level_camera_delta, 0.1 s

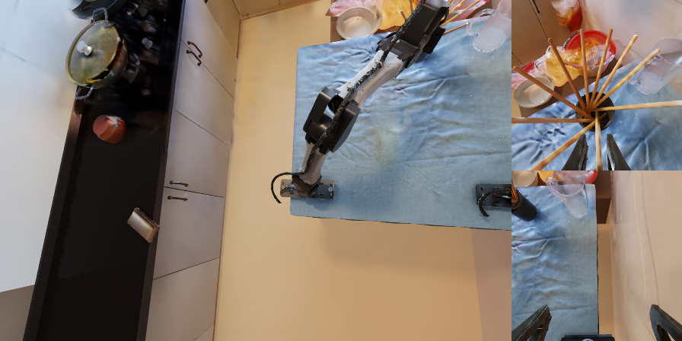R 578 613 327, 4 88 48, 100 1 -9, 93. L 283 726 544, 47 57 67, 82 0 -58, 20. Camera 868, -31 93 20, 95 32 0

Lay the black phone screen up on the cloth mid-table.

R500500500 L492490486499500501507
